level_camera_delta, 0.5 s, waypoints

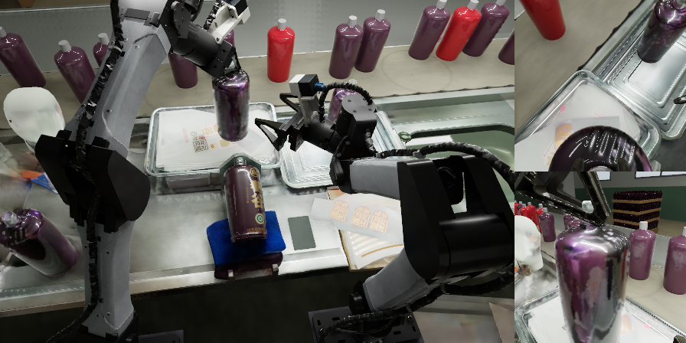R 36 478 518, -82 1 57, 57 1 82, 92. L -49 412 578, 49 72 50, 72 0 -70, 22. Camera 711, 1 80 60, 100 -1 0

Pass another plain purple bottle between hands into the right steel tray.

R475501511500500500501 L498499499500499500478
